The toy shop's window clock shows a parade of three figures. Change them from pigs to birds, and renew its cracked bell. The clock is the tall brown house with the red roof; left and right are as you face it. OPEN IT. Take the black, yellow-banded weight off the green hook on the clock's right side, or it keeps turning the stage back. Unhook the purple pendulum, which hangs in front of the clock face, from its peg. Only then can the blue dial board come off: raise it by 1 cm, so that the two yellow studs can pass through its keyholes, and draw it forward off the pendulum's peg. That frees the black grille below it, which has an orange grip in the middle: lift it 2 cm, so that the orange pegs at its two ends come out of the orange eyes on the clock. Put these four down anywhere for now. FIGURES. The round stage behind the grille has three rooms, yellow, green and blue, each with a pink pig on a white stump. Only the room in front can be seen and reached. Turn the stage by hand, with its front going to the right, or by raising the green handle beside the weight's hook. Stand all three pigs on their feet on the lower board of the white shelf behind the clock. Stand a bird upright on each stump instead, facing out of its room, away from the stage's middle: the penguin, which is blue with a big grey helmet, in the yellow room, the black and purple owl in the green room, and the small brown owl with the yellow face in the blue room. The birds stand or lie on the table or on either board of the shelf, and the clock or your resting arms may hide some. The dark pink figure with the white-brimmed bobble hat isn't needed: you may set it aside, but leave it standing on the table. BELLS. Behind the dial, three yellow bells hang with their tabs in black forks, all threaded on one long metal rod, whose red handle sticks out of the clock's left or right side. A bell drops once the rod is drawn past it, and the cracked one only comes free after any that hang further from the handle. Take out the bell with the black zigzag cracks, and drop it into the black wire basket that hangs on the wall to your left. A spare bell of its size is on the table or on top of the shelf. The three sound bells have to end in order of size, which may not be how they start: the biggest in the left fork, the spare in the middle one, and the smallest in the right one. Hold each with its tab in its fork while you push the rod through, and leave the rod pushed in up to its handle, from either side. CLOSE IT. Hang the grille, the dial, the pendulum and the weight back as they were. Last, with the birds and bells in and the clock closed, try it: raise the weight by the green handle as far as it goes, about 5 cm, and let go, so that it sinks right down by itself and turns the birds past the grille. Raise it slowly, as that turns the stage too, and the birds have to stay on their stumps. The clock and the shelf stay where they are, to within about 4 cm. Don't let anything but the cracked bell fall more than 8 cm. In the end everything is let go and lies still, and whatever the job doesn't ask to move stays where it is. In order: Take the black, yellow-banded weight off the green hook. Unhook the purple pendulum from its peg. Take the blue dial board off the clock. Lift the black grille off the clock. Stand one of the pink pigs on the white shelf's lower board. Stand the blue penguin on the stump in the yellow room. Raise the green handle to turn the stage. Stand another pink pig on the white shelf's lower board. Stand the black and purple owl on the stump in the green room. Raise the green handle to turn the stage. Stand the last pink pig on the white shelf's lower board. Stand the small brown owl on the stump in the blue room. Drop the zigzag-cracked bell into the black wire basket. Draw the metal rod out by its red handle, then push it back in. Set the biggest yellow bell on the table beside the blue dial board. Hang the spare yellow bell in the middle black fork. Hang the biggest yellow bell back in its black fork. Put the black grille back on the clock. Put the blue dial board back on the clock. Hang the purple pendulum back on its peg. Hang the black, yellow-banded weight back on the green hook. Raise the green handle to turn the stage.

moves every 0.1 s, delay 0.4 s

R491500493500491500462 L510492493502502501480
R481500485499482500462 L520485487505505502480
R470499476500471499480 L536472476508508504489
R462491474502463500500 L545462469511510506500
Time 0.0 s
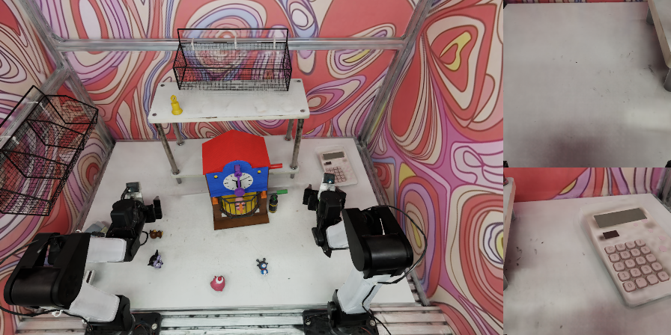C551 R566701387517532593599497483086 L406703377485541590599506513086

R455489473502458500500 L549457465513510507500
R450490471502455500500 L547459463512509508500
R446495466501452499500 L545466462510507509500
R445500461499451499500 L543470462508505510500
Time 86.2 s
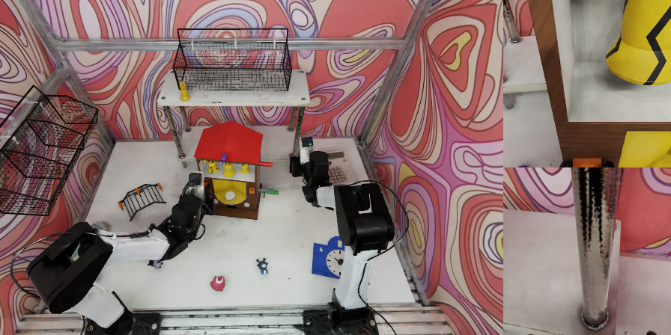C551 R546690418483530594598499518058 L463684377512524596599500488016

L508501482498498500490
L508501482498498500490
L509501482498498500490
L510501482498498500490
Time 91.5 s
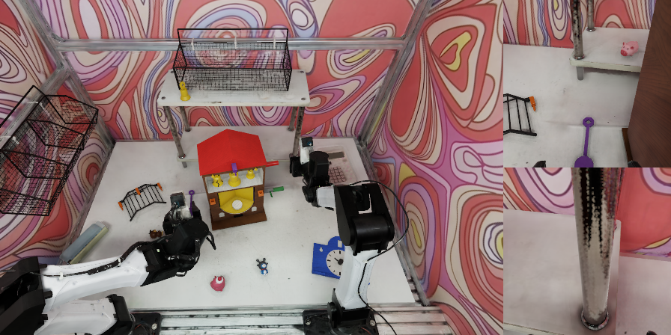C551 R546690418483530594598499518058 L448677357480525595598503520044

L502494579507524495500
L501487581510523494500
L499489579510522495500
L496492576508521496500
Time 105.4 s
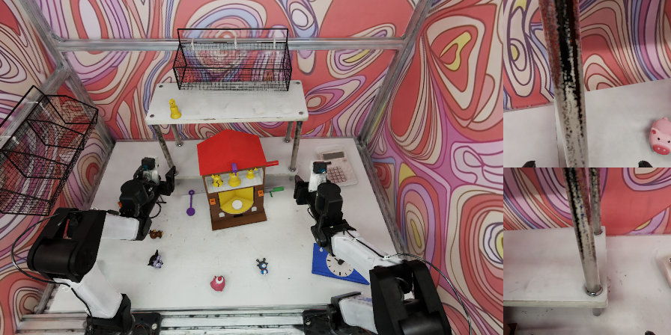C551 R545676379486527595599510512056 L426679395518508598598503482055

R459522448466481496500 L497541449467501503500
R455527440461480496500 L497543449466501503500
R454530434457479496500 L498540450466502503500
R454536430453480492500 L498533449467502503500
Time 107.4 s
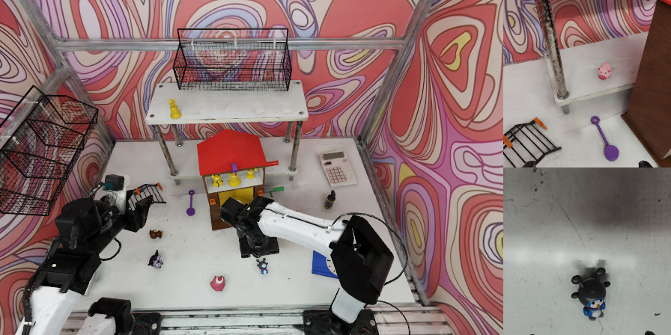C551 R508702327506600503599493511056 L425657350524536590596501474055

R498500494496491501500
R498499498498493501500
R499499500500495500500
hold
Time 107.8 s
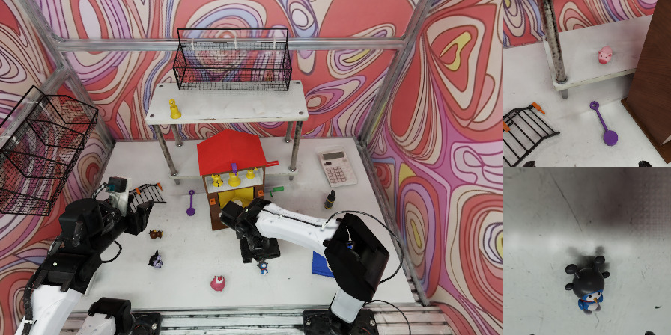C551 R509705323509600495598492516056 L425660349523541588597500474055

R499499502
R499499502
R499499502
R500499502
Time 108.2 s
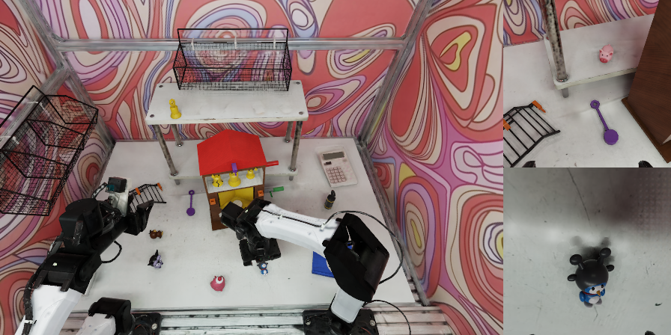C551 R509705322508599493597494522056 L425661349523541588597500475055

R500499503
R500499503
R500499503
R499499502
R499499502
hold
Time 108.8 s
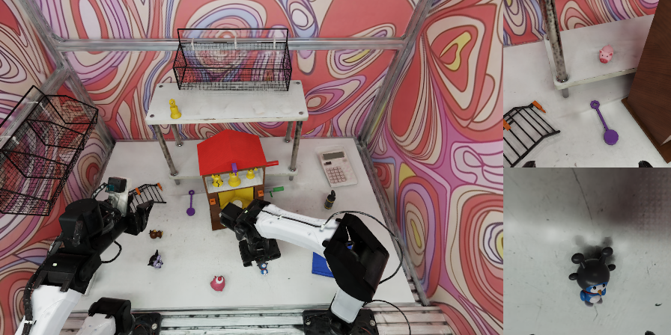C551 R509705322508599493597494523056 L425660349523541588597500475055

hold
hold
hold
R503512501498500508494
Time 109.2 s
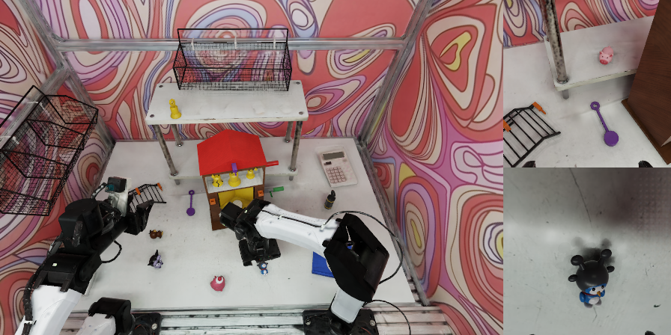C551 R509705322508599494597493523056 L425660349523541588597500475055

R506523501496499516494
R506531498495498516500
R498528498497497516500
R486524500501496514500
R485524499501496511500
R488517499501497508500
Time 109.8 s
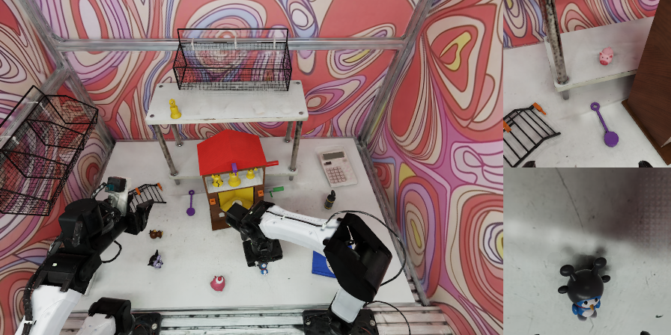C551 R512710322505599490598497521051 L425660349523541588597500475055

R491511499500497506500
R493506498500497505500
R496504496499497504500
R498504495498497503500
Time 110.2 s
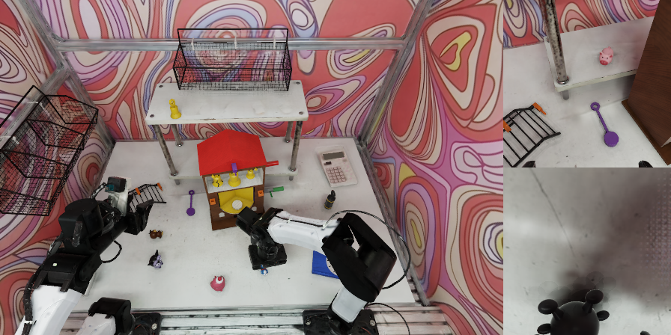C551 R512718322497599490598505521051 L425660349523541588597500475055

R499504494498497502500
R499503495498498502500
R499501497
R499500498
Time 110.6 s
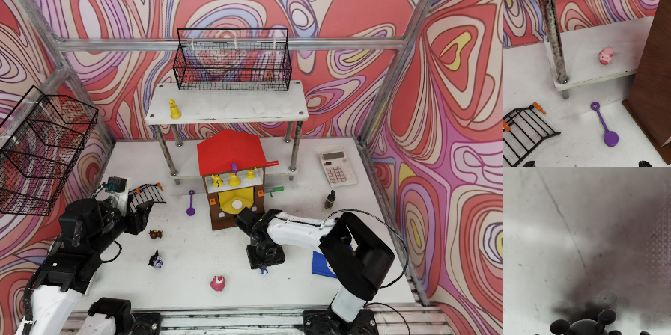C551 R511719323494599492597508522051 L425660349523541588597500475055

hold
hold
hold
R500500500501500499469
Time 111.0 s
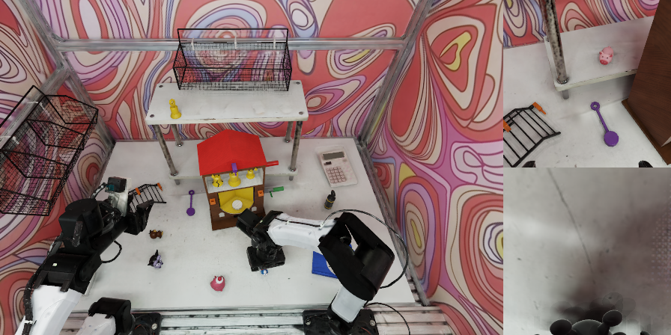C551 R510720322493599490597509523051 L425660349523541588597500475055

R500500500501500499469
R500499500501500499484
R501499501500501500494
R501499501500501500494
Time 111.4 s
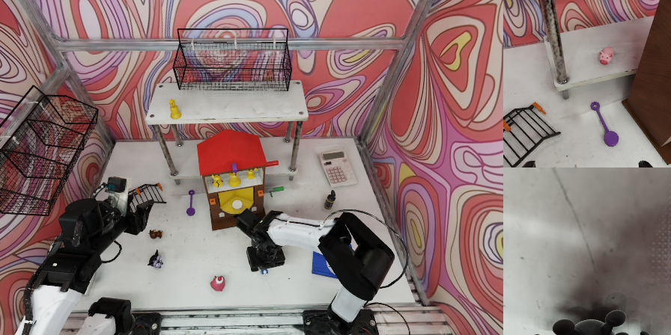C551 R510720322492599489597510524044 L425660349523541588597500475055

R501499501500501500494
R501499501500501500504
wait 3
R500487500
R500475500
R497462506507501501500
R492454513514502502500
R488459522525505502500
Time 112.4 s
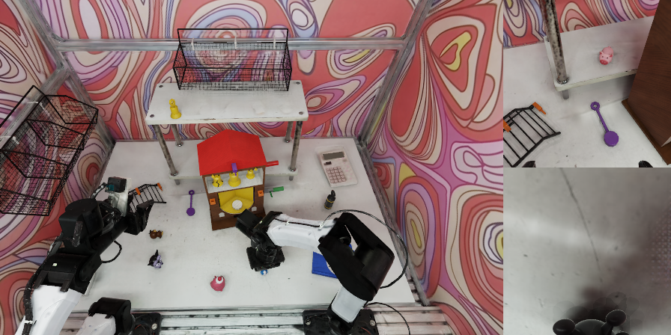C551 R510720321493599489597510524026 L425660349523541588597500475055

R485466529534507502500
R483473536540509502500
R481474543545511504500
R480474547547513505500
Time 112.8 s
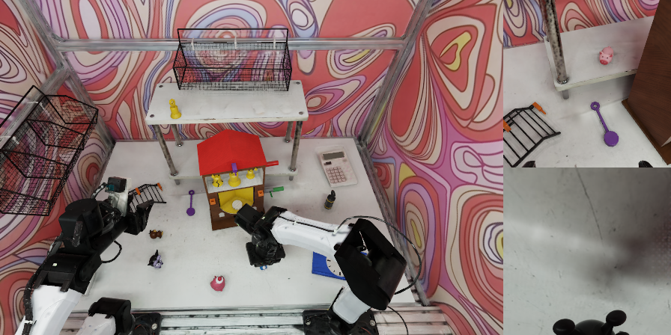C551 R509710323490599497596510524026 L425660349523541588597500475055

R479470549549513506500
R478466550551514508500
R478462550552514509500
R479463547549513509500
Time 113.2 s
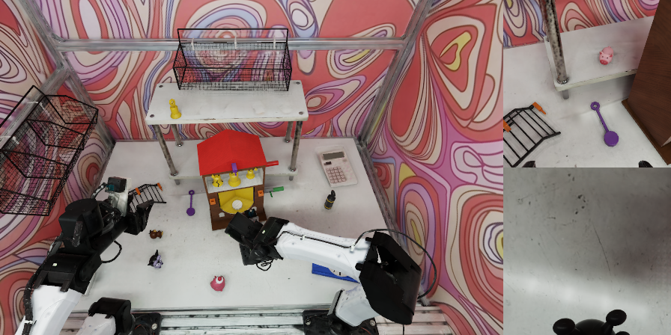C551 R504703329490595531597503524026 L425660349523541588597500475055

R480464544546513509500
R483466538541511508500
R485466532537509507500
R486467526532508507500
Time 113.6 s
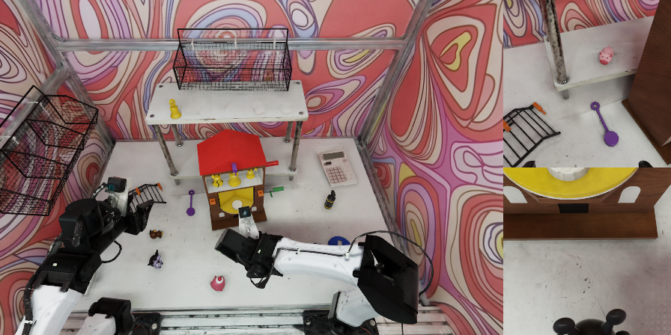C551 R498697339490572568598498517026 L425660349523541588597500475055

R487469522529507507500
R489471518526507507500
R491473516524506506500
R494477511518505506500
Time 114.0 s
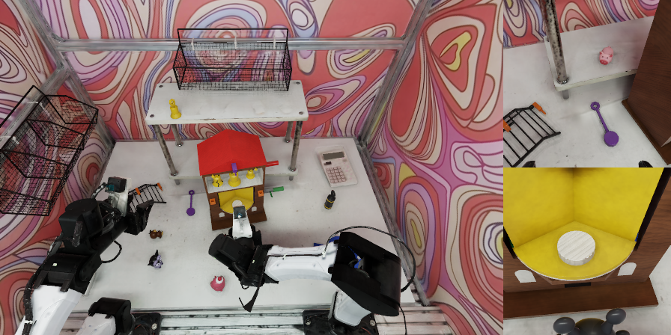C551 R494693349493544589599497510026 L425660349523541588597500475055

R497480507512505505500
R500483504508504505500
R501488502505504504500
R501491502504503503500
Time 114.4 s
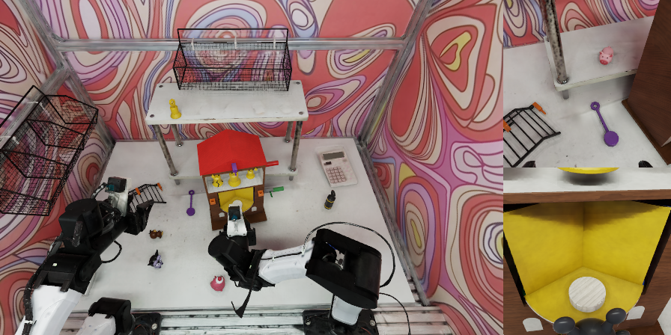C551 R490689354494524597600497507026 L425660349523541588597500475055

R501493501504503503500
R500495501503502503500
R499498501
hold
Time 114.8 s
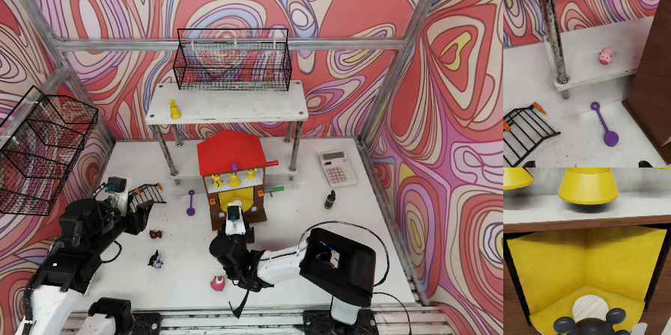C551 R490686355495518598600499505026 L425660349523541588597500475055

hold
hold
hold
R499501509
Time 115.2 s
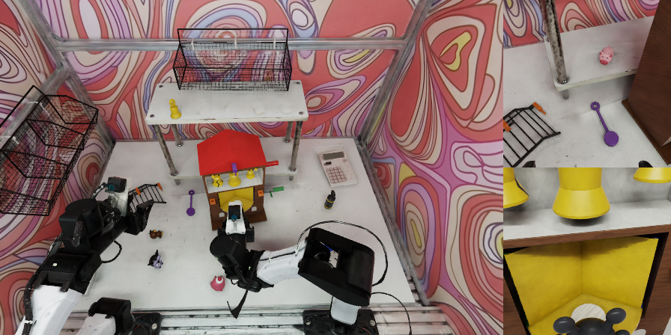C551 R490684355497515599600501502026 L425660349523541588597500475055

R498502519
R497503527
R496502533
R493500530501498501500
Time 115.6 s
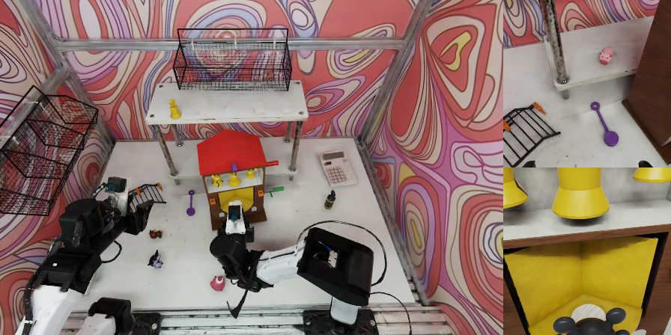C551 R490684355498515599600501502026 L425660349523541588597500475055

R491500527501497501500
R491502518501496502500
R493503511500496502500
R494505506500497502500
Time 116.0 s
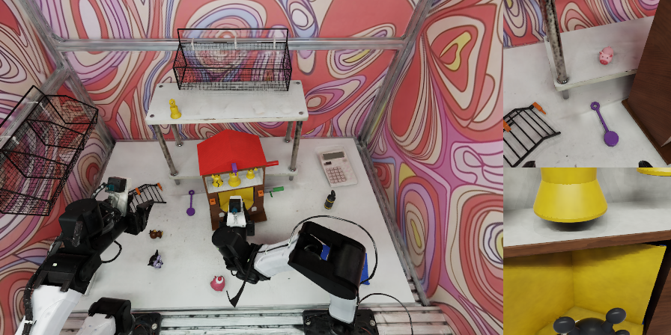C551 R491687363501515599600499500026 L425660349523541588597500475055

R494506504500497502500
R495505504500497502500
R496501504500498502500
R497499503
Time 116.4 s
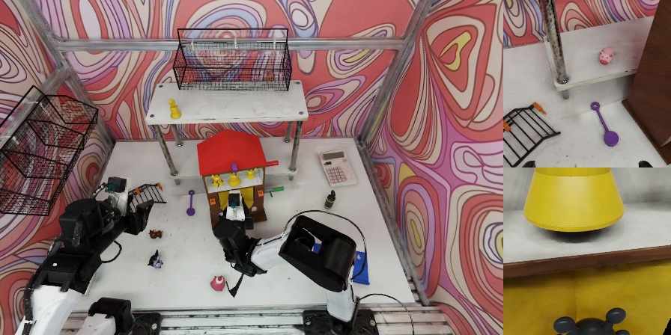C551 R490689368500515599600499500026 L425660349523541588597500475055

R498499503
R498499503
R498499503
R498499503
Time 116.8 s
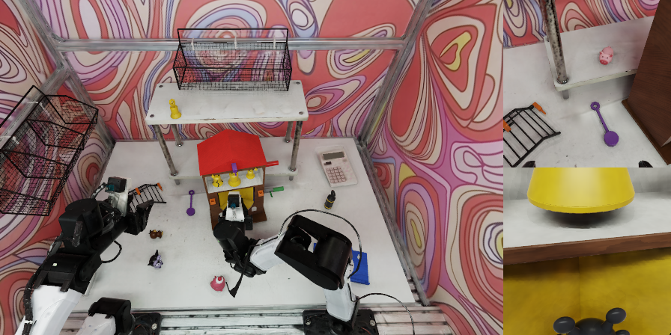C551 R489690368499515599600500501026 L425660349523541588597500475055

R498499502
R498499501
hold
hold
hold
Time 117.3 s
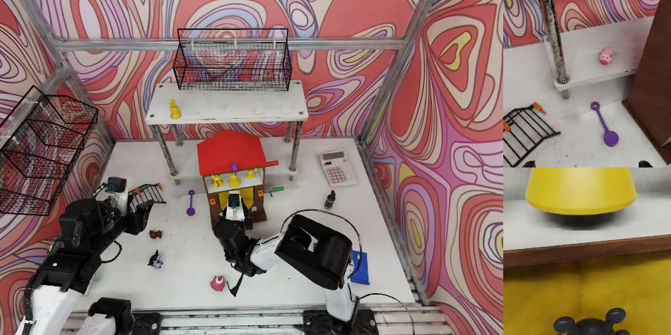C551 R489690368498515599600500502026 L425660349523541588597500475055

hold
hold
R501500500500500500524
R501500500500500500524
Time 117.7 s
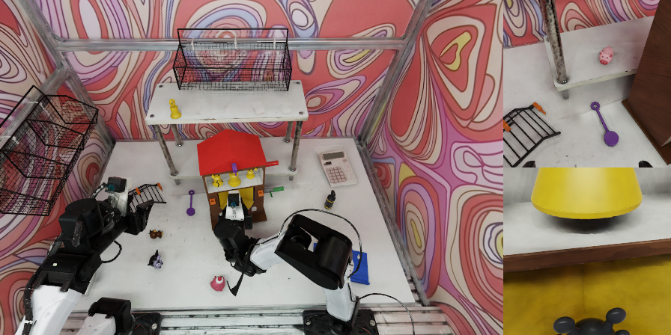C551 R489690369497515599600501503026 L425660349523541588597500475055

R500500500500500500516
hold
hold
hold
hold
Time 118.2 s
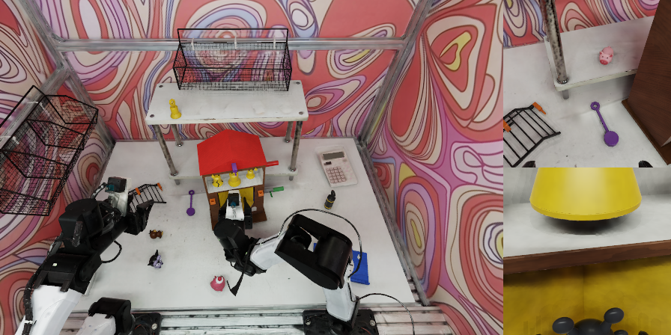C551 R489690369498515599600501502049 L425660349523541588597500475055

hold
R500498488
R500496476
R504493465500499498500
R508490457499499497500
R519487465498492489500
R526488474497485481500
R530492481496478473500
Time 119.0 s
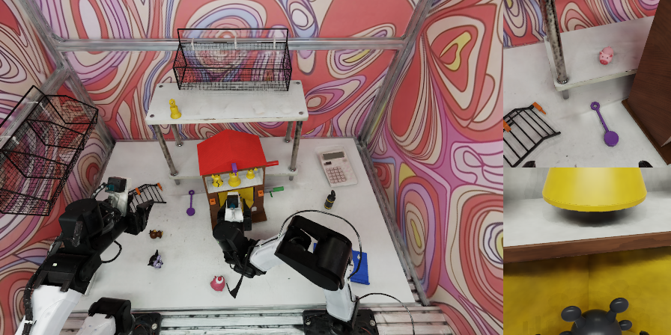C551 R488690366496515599600500504050 L425660349523541588597500475056

R525494486495473468500
R521498487495469465520
R519503485494467463520
R519510483493465461511
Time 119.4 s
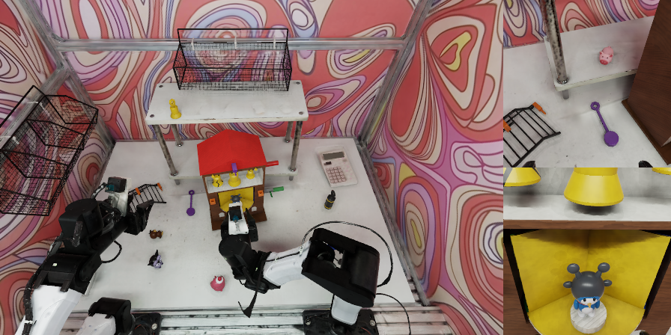C551 R492685355487517598599492515050 L425660349523541588597500475056

R518514481492463459500
R520520485493463460500
R520522488494463463500
R519518495496464468500
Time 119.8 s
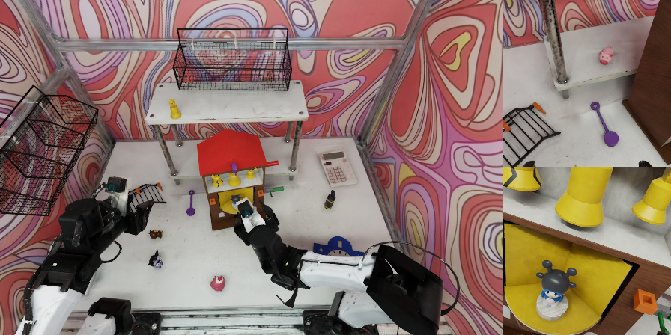C551 R501678354469525592587469538069 L425660349523541588597500475056

R517513498499463474500
R516510505502463479500
R516509509503463483500
R515509515505463486500
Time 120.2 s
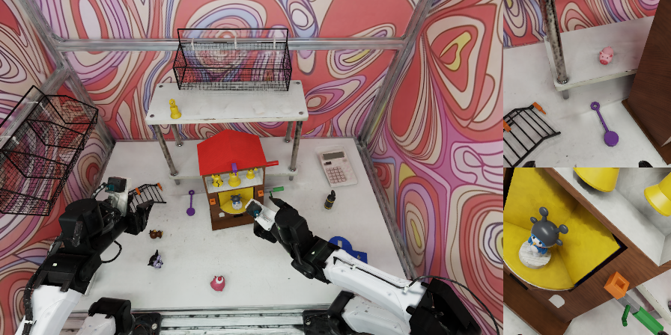C551 R511680355458542580560446560070 L425660349523541588597500475056

R515507517506463489500
R514504518508464492500
R514503518508464493500
R511502514508467494500
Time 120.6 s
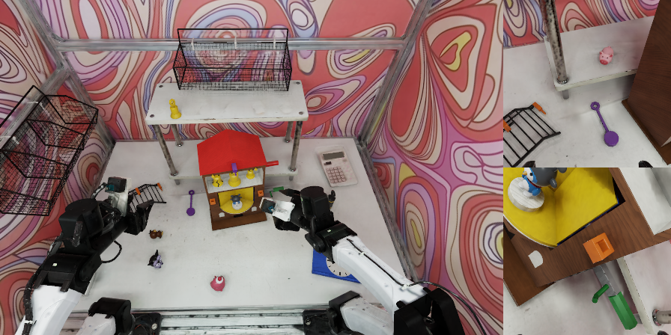C551 R523683362450553568530437572070 L425660349523541588597500475056

R510502511507470495500
R502502499504477498500
R496502490501484500500
R491501484499489502500
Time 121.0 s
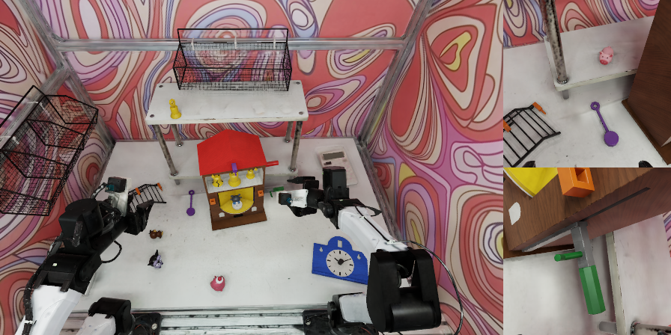C551 R532685374439556556504432573070 L425660349523541588597500475056

R491500486498492503500
R493500489497495503500
R494500490497496503500
R495500492497497502500
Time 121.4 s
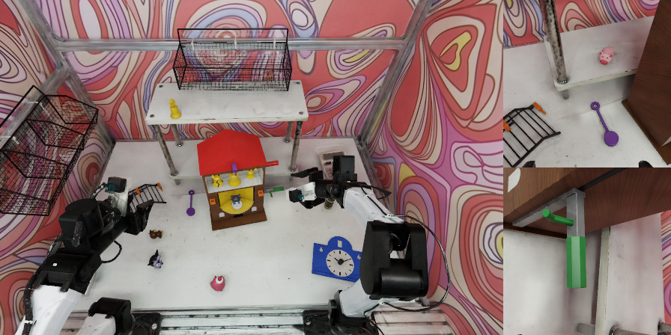C551 R536686378433557548488428568070 L425660349523541588597500475056

R497499495
R498499497
hold
hold
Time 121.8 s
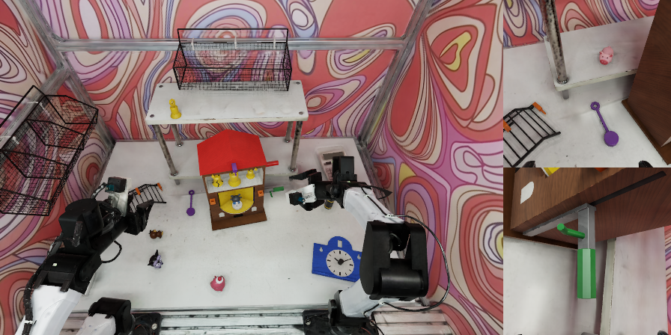C551 R535686376430556545486428568070 L425660349523541588597500475056

hold
hold
R493504505
R487509509
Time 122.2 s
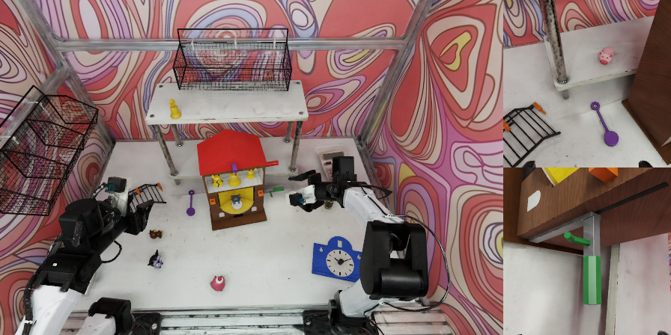C551 R534686375429556543486429569070 L425660349523541588597500475056

R482514514
R482520517
R484522518500504499500
R485521519500505499500
R493516515500506499500
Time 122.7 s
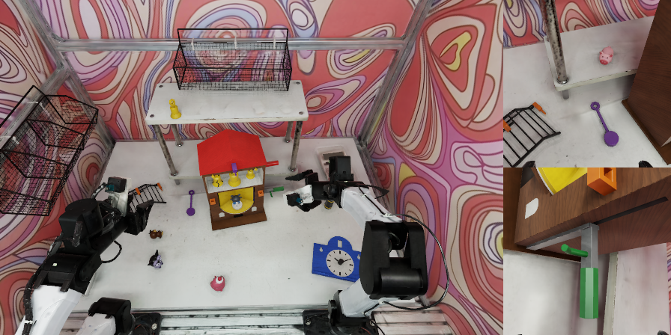C551 R531686375428555541485429568070 L425660349523541588597500475056

R500513510499506499500
R505509506499505499500
R505510504499504499500
R505511502498504498500
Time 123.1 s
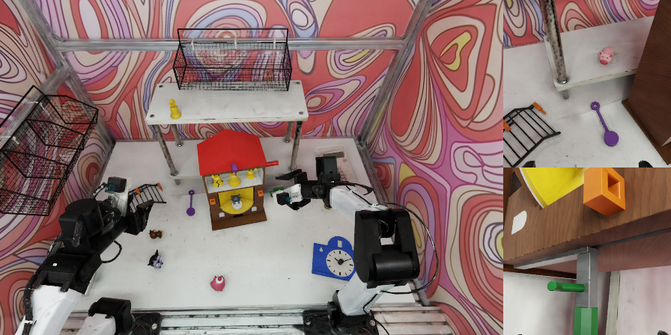C551 R524691379427555540484428568070 L425660349523541588597500475056

R505511502498504498500
R505510501498504499500
R503508500498503499500
R502504500
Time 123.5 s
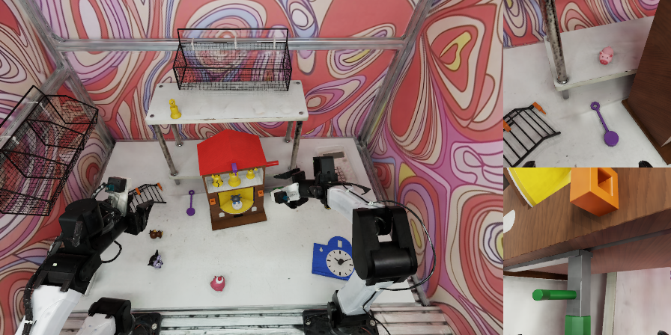C551 R523691381427554542485427567070 L425660349523541588597500475056

hold
hold
hold
hold
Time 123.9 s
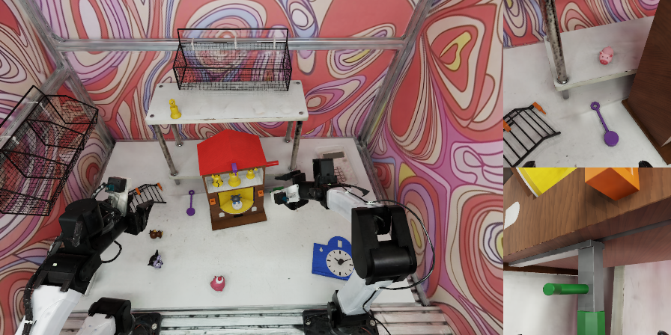C551 R524694381429555543486429569070 L425660349523541588597500475056

R499500500500499500460
R499500500500499500460
R500500500500499500460
R500499500501499500479
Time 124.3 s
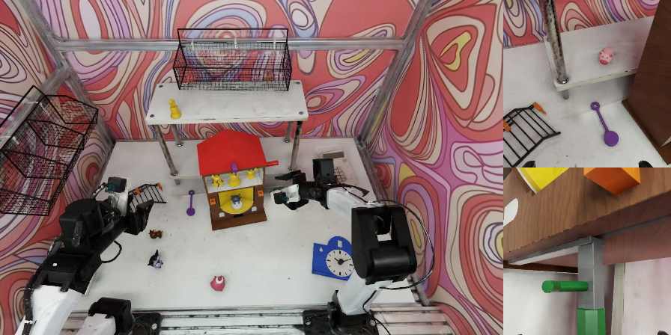C551 R524694381429556544487429569070 L425660349523541588597500475056

R500499500501499500488
hold
hold
hold
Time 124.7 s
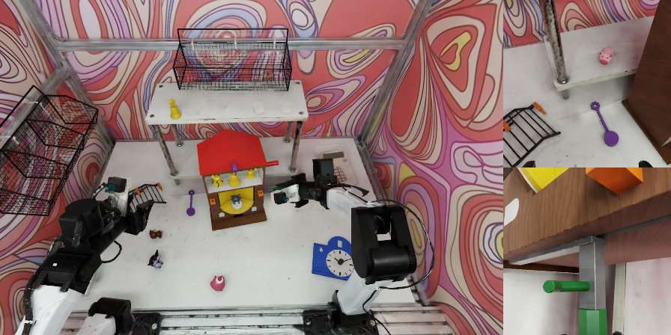C551 R524694381429556544487429569018 L425660349523541588597500475056

R499497499500499500506
R499495499
R499493499
R499492499
R499490499
R500488499
R500487499
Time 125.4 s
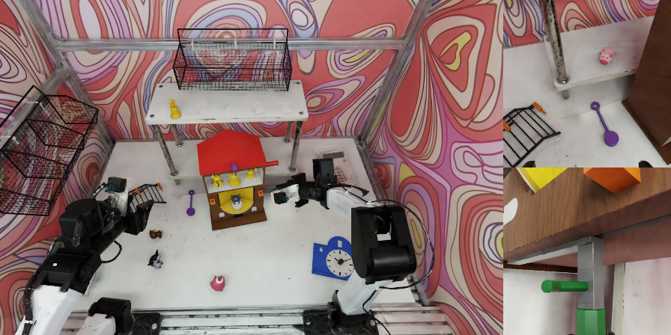C551 R524694381429556544487429569014 L425660349523541588597500475056

R500485499
R499484499
R499482499
R499481499
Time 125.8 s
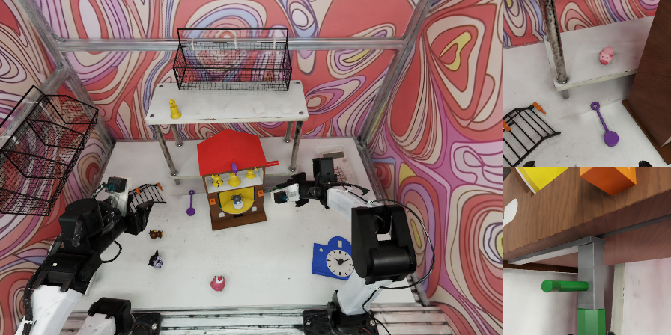C551 R524693381429556543486430570014 L425660349523541588597500475056

R500480499
R500481499
R500481499
R500482499
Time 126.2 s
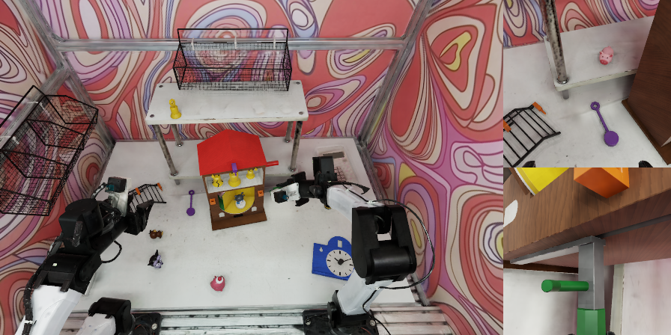C551 R524693381429557542486430570014 L425660349523541588597500475056

R500483499
R500484499
R500484499
R499485499
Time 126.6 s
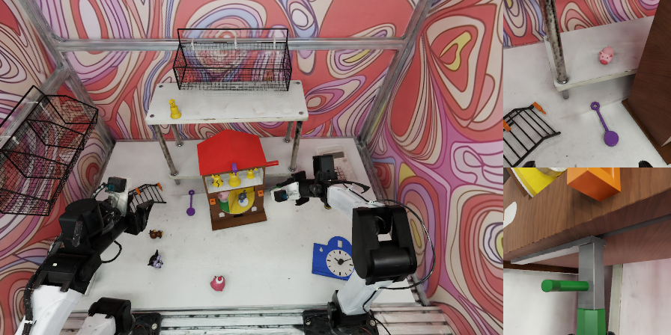C551 R524692381429557542485430570014 L425660349523541588597500475056

R499488500
R499490500
R500491500
R499492500
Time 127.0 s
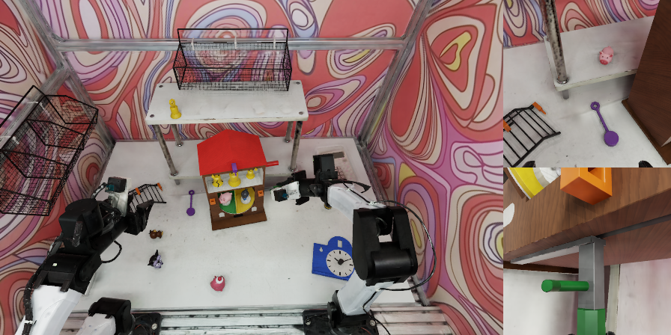C551 R524691381430557542485430570014 L425660349523541588597500475056

R499493500
R499494500
R499496500
R499497500
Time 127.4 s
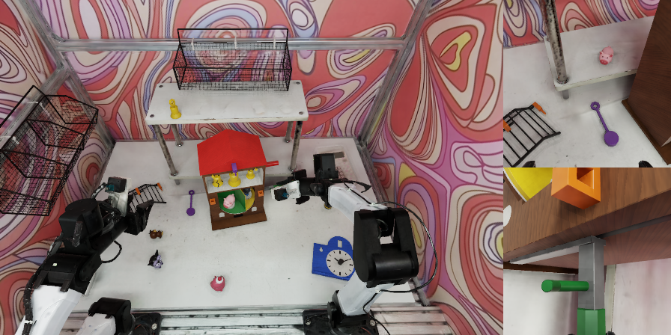C551 R524689381430557543486430570014 L425660349523541588597500475056

hold
hold
hold
hold
